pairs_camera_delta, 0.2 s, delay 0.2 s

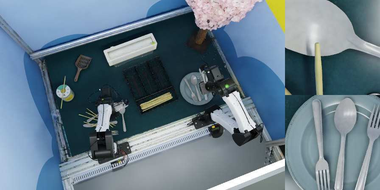R 341 -52 1247, -12 -7 99, 94 -32 9, 22. L -173 113 1347, 8 28 96, 51 81 -28, 15. Camera 1364, 0 -30 -95

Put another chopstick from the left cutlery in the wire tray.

R: position x=+0 y=+0 z=+0 rotation rx=+0.0 ry=+0.0 rz=+0.1 grip=+1 | L: position x=-5 y=-4 z=+5 rotation rx=+0.4 ry=-1.3 rz=+0.3 grip=+1
